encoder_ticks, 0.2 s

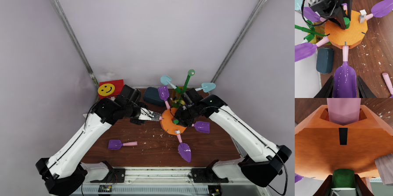R joints 31 85 89 -74 -14 69, 247 -102 231, 13 38 -92, -55 -74 -38, 32. L joints -37 79 95 -67 15 69, 239 64 316, 30 -59 -75, -84 21 -50, 41. Camera -49 63 800, 64 1 -77, 0 -100 -1
2406,3010,3058,1206,1886,2832,32,1624,2942,3127,1283,2223,2830,41

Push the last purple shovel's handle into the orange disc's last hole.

2406,3013,3055,1201,1890,2860,0,1714,2824,3058,1119,2217,2977,41
